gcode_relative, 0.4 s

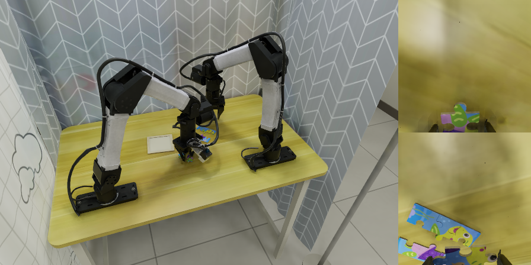R 259 -159 66, -1 0 -100, -29 -96 1, 49. L 107 -4 14, -2 4 -100, -45 89 4, 36. Camera -637 188 752, 74 -24 -63, -31 -95 0

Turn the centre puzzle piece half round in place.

T1 G91 G1 X0.0 Y0.0 Z0.0 A0.0 B0.0 C0.0 S47.0
T2 G91 G1 X-0.5 Y2.1 Z-2.1 A0.2 B-0.2 C-0.1 S26.2
